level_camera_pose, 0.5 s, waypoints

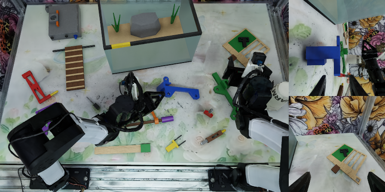R 339 713 384, 18 23 96, 98 -3 -18, 94. L 41 773 280, 77 31 55, 37 -93 1, 40. Camera 844, -1 94 34, 100 2 0
R585678346518523596598497482094 L510693320577531555537407501040

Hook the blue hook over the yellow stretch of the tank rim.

L512694323577533555538408501030
